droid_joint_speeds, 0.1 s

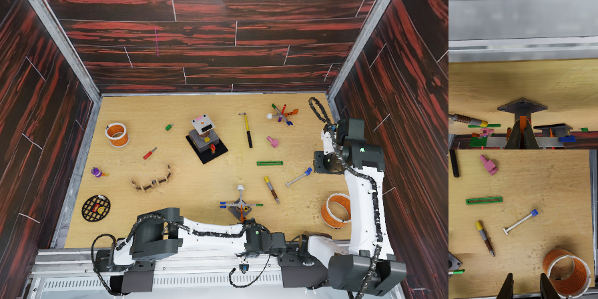R joints -10 66 72 -74 -3 -5, 238 -340 228, 37 -3 -93, -7 -100 0, 26. L joints -89 121 89 -57 -29 93, 89 -90 49, 48 1 -88, 3 100 2, 5. Camera -108 -8 936, 50 -3 -86, -3 -100 1

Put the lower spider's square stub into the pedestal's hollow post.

[0.00, 0.00, 0.00, 0.00, 0.00, 0.00, 0.72, -0.05, -0.22, -0.35, 0.30, 0.09, 0.30, 1.00]
